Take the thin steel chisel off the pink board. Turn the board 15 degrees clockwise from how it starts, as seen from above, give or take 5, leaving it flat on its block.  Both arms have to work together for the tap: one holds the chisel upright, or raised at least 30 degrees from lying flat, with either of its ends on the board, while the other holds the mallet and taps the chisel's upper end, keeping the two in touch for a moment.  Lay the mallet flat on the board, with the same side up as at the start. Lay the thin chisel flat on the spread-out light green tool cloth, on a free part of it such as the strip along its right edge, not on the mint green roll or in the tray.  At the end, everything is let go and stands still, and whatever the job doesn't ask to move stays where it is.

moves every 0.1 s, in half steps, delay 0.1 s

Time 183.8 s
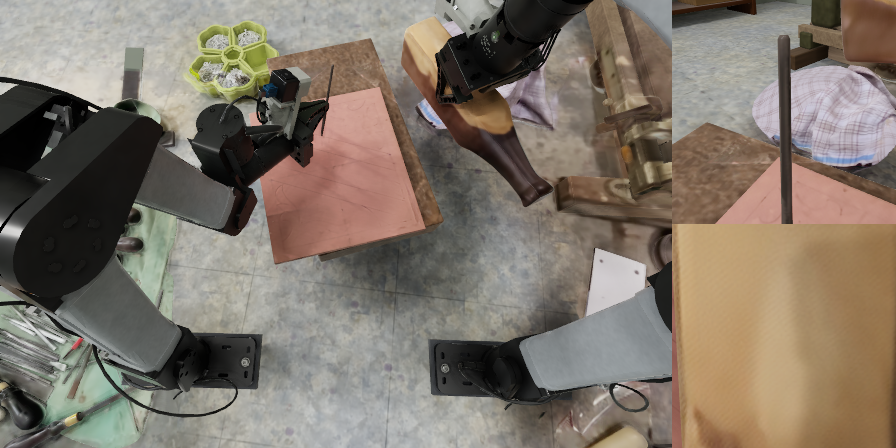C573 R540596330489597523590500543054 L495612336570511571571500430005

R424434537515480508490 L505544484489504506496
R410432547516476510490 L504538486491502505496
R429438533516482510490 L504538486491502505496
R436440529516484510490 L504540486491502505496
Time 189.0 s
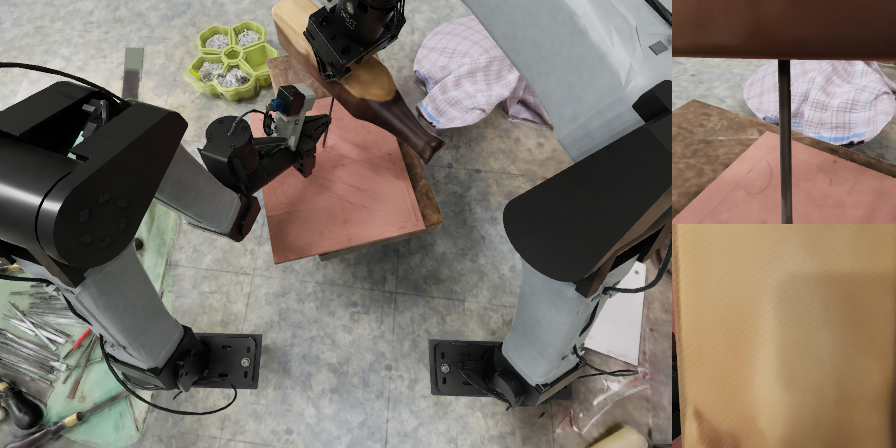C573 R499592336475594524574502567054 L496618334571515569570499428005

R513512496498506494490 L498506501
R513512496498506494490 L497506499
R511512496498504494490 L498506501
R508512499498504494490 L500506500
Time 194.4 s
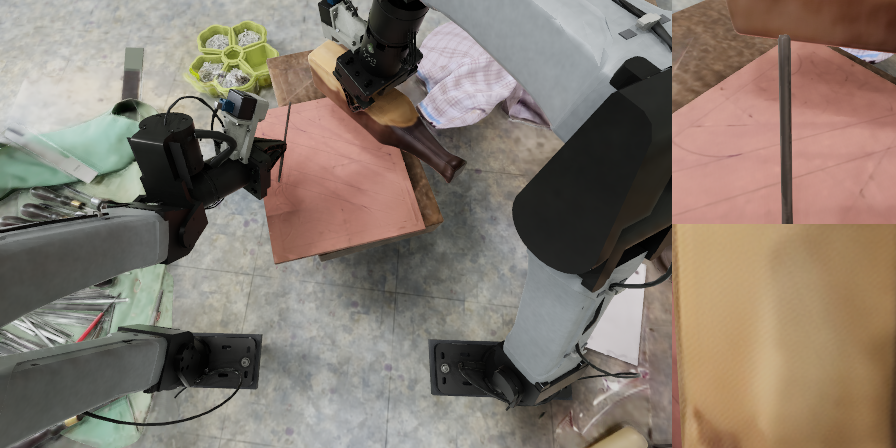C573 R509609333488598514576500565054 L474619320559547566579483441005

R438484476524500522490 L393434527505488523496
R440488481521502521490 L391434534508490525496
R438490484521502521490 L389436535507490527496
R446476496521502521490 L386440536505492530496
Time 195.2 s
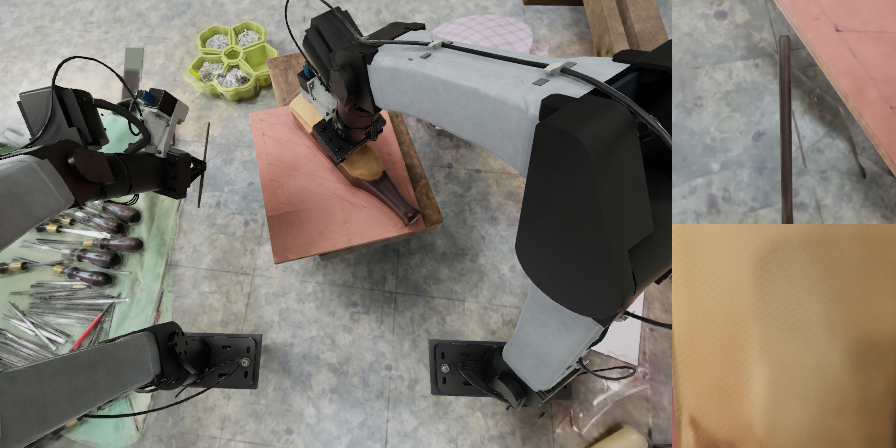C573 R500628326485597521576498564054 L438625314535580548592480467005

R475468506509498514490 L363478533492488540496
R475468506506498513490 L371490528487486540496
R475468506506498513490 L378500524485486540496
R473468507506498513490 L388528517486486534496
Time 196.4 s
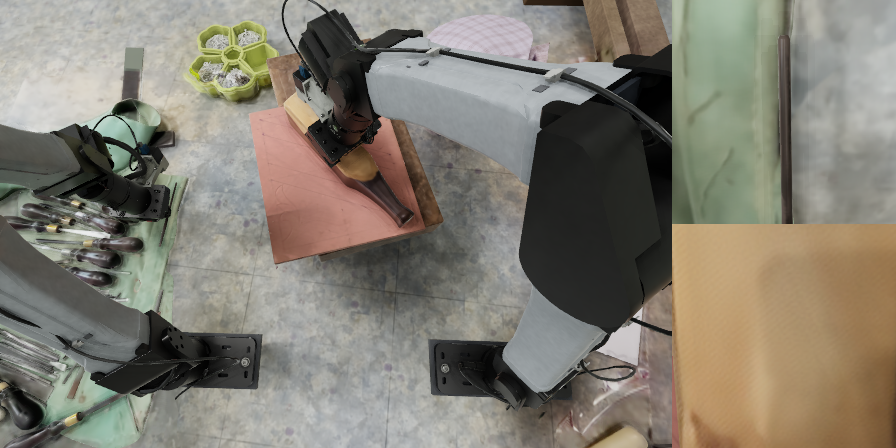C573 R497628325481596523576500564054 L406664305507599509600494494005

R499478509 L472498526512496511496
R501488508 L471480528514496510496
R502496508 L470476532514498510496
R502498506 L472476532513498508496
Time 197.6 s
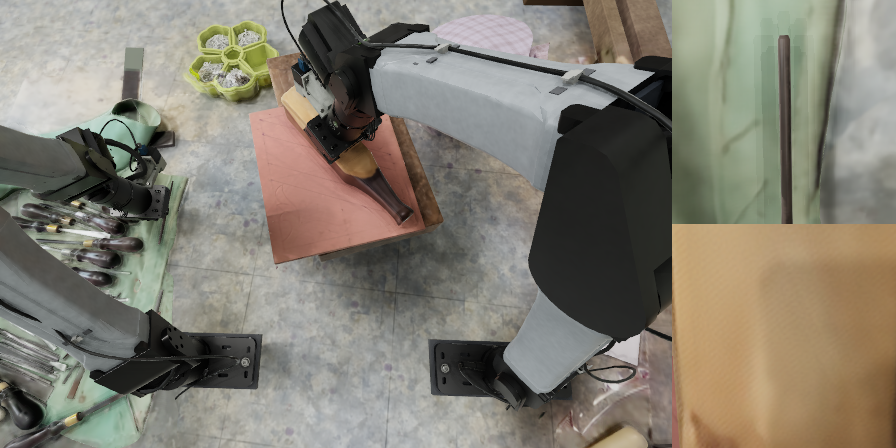C573 R496625326479595524576500565053 L402666308502599512600499496005

L499498504
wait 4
L490506501
L479512500
R500510500 L479522498
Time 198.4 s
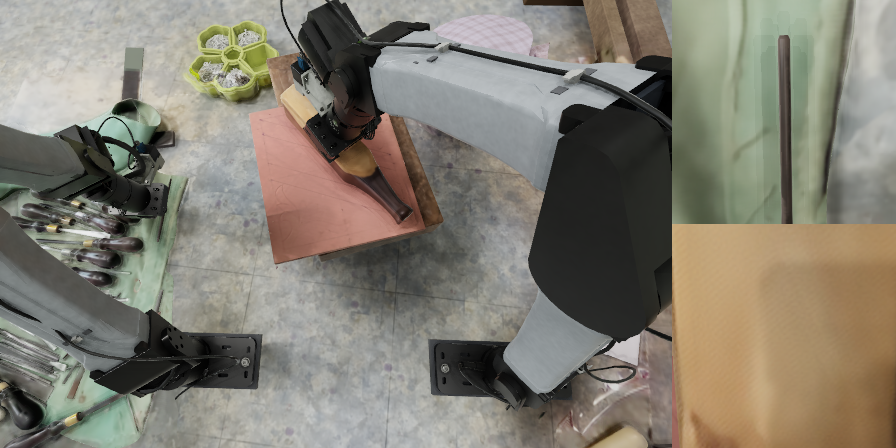C573 R496625326479595525576500565053 L401666309500599514600500497005

R500518500 L489534491
R502526499 L503546484494504494496
R505534496 L510554478491504492496
R507538489494500495490 L510544480492504494496
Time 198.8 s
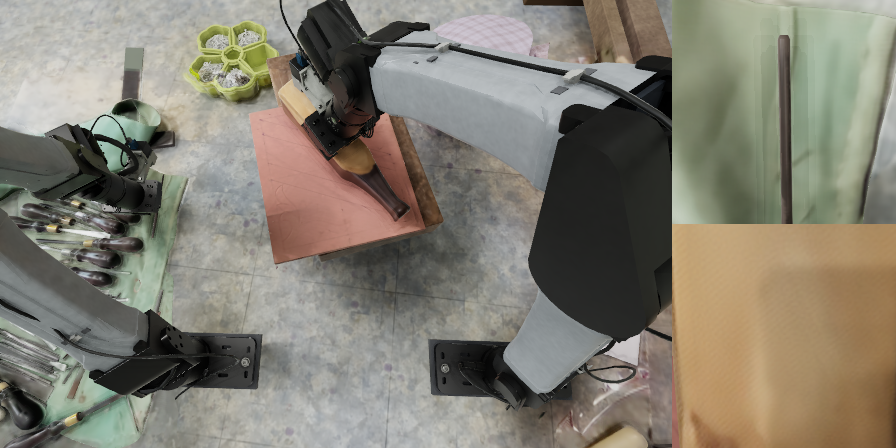C573 R495624328477593527576500565053 L398667311498599517600502498005

R512540484492500494490 L511534482492504494496
R512540484492500494528 L511528482494504494514
R514540483492500494528 L511528482494504494510
R513540481491500492523 L511528482492504494506
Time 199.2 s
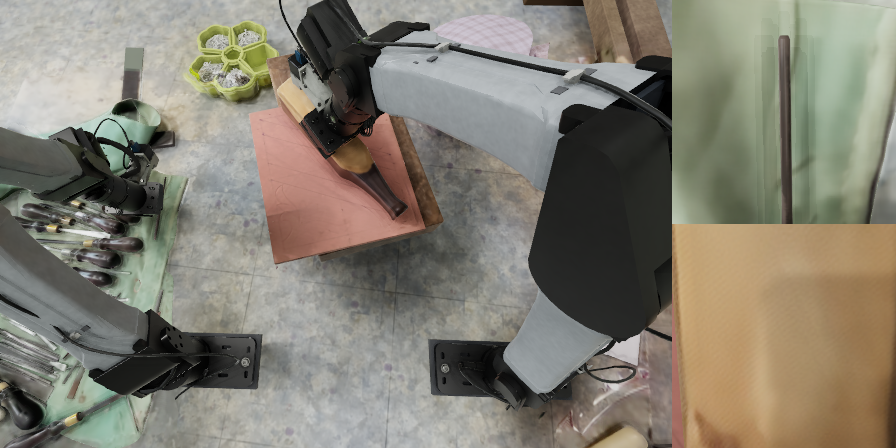C573 R494623329476593529576500565068 L398668311498599516600502498011

R516544476489500491500 L513528481492504494500
R516544478489500491500 L512522484494504494500
R517540480489500493500 L508516487496502495500
R515500481492500494500 L509506489496502495500
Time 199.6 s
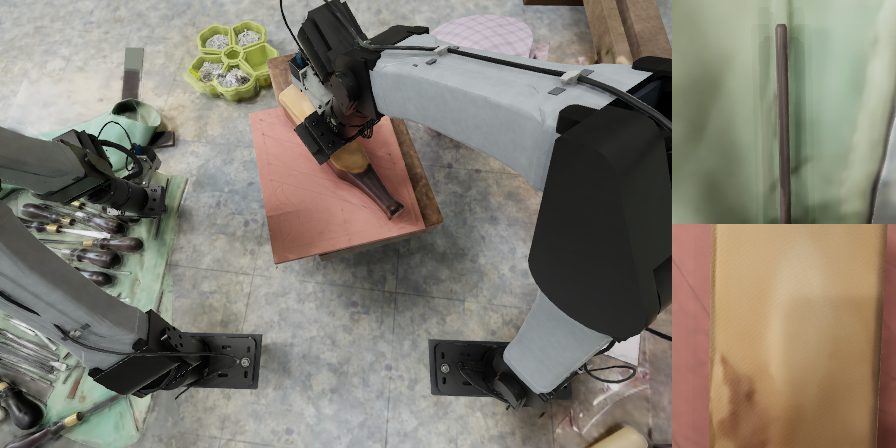C573 R495625328477593528576500565080 L398670310499599515600501497014

R514462483494500495500 L509496489496502495500
R517416480 L509482489
R515370487508500504500 L506468492
R511348494516500510500 L507430496
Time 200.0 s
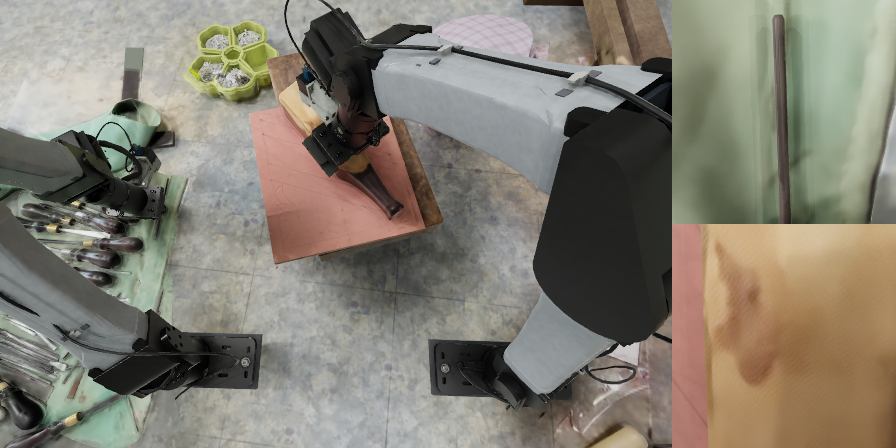C573 R500624321483597518576501565080 L398670309501599513600500496014

R510358497516500512500 L502390506
R507408502511500507500 L490354522510500505500
R502452508508500504500 L486342530513500508500
R499476511505500503500 L488356527513500508500
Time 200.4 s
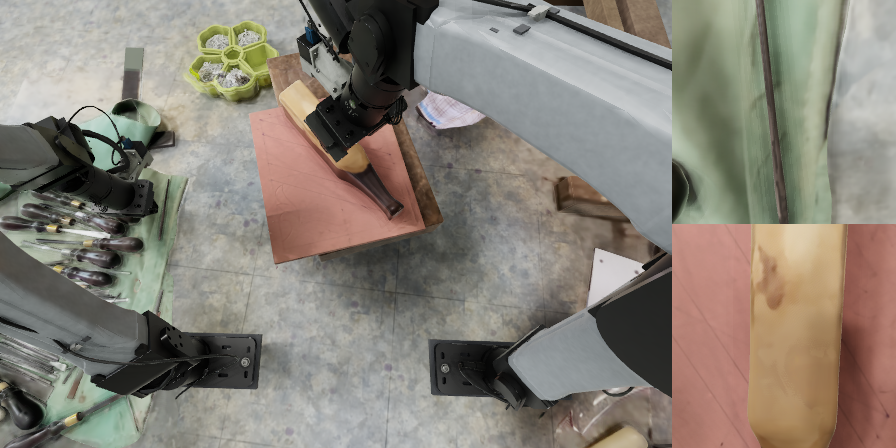C573 R502606319480595523576500565080 L400656306504600508600496496014

R499480511 L491372519513500507500
R499480511 L494416514510500505500
R499480511 L496448514508500504500
R499484509 L501470508505500503500
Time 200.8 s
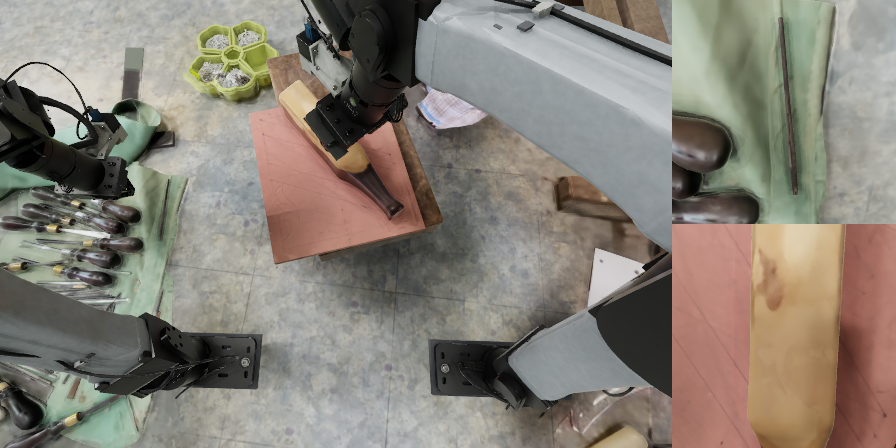C573 R502605319480595524576500565080 L398640309502599512600498496014

R500490506 L502476506
R501492502 L500478506505500503500
R501494502 L500478506
L500478506505500503500
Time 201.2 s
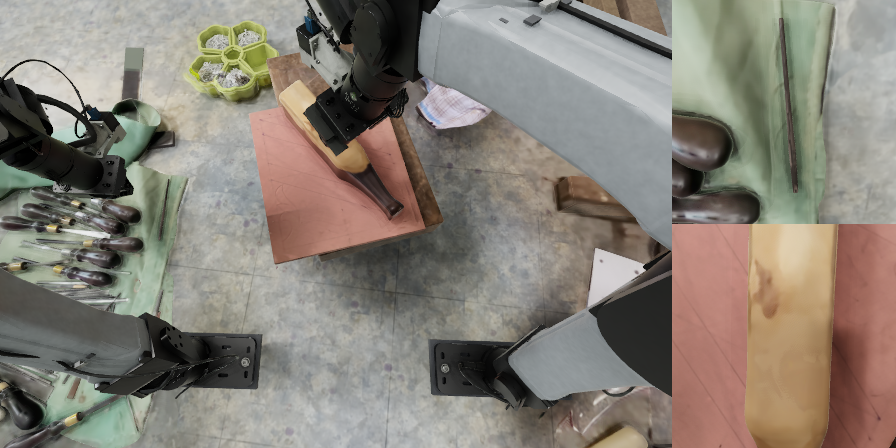C573 R502604320479595525576500565080 L399639308502599511600498496014

L500482506
L502490506
L503498501
hold
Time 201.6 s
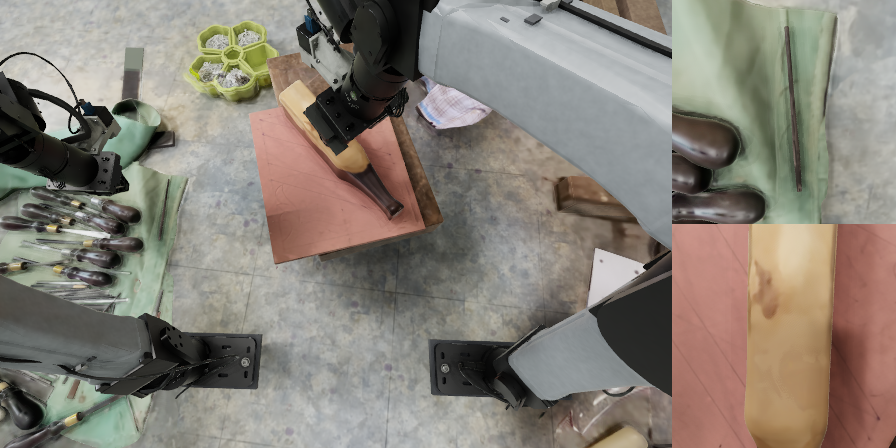C573 R502604320479595525576500565080 L398637309501599514600500496014

hold
hold
hold
hold
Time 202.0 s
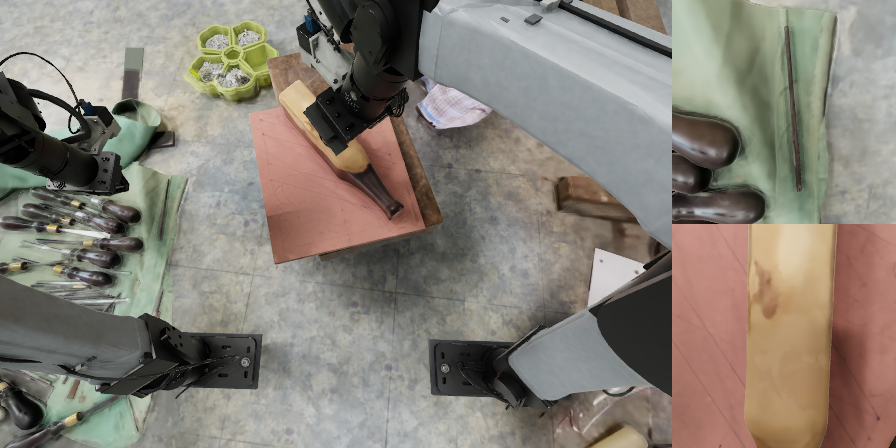C573 R502604320479595525576500565080 L398637309501599514600500496014

hold
hold
hold
hold
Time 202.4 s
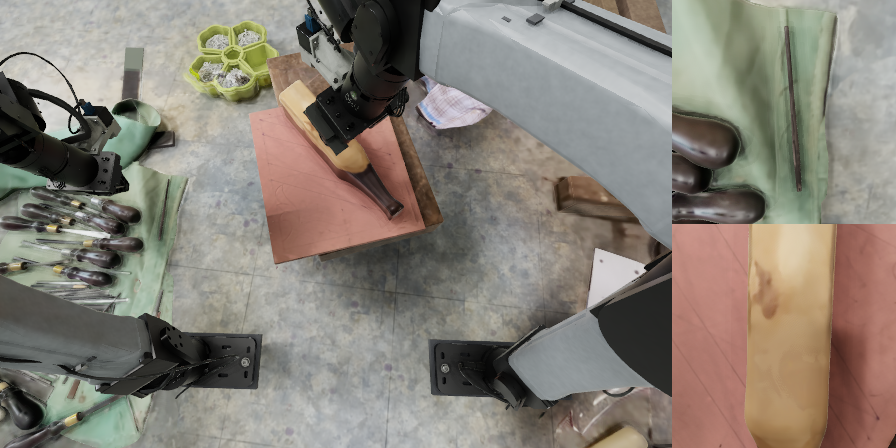C573 R502603320479595525576500565080 L398637309501599514600500496014

hold
hold
hold
hold
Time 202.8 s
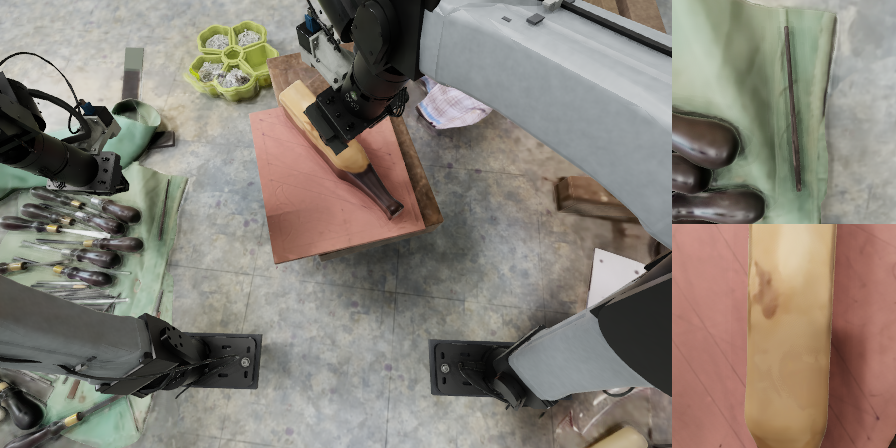C573 R502603320479595525576500565080 L398637309501599514600500496014

done
